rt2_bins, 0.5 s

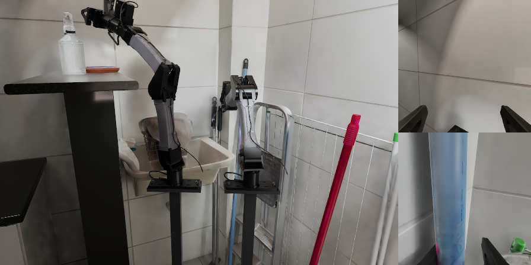R 558 -188 293, 72 -69 9, -69 -72 8, 43. L 228 509 670, 50 78 37, 85 -53 -1, 92. Camera -948 10 476, 96 4 -26, 5 -100 0

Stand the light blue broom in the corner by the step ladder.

0 128 128 129 129 127 127 133 128 128 128 128 128 128 0
